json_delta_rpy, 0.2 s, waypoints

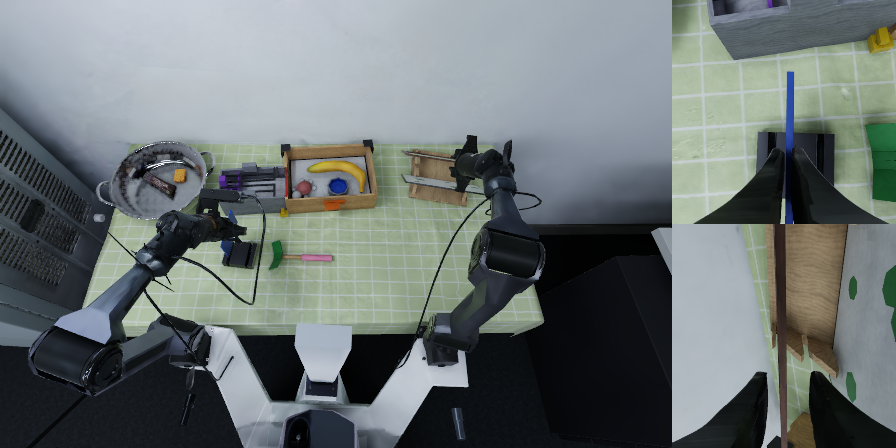R 445 -372 168, 64 5 -77, -76 14 -63, 21. L 254 229 152, 46 -5 -89, -10 -100 1, 3. Camera -142 -29 938, 46 -2 -89, 0 -100 2

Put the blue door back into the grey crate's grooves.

{"right": {"position": {"x": 0.0, "y": 0.1, "z": 0.1}, "rotation": {"roll": 0.1, "pitch": 0.0, "yaw": 0.0}}, "left": {"position": {"x": 21.6, "y": -30.6, "z": 26.1}, "rotation": {"roll": 0.1, "pitch": -0.1, "yaw": 4.4}, "grip": 0.00}}
